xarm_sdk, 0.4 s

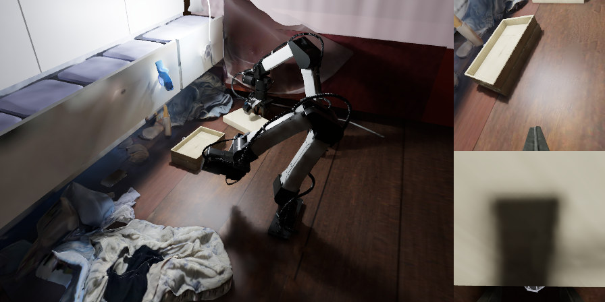R 305 -357 29, -2 0 -100, 92 -40 -1, 50. L 246 197 122, 49 -72 -48, -86 -32 -40, 0. Camera -162 1102 851, 34 -76 -56, -91 -40 0
right.set_servo_cartesian([304.6, -357.2, 29.4, -179.2, 0.5, 66.6])
right.set_gripper_position(455)
left.set_servo_cartesian([245.8, 197.2, 122.3, -140.2, -51.1, -102.7])
left.set_gripper_position(0)

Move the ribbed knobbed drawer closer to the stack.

right.set_servo_cartesian([305.8, -358.2, 16.9, -179.1, 0.6, 66.8])
right.set_gripper_position(456)
left.set_servo_cartesian([245.8, 197.3, 122.0, -140.3, -51.1, -102.7])
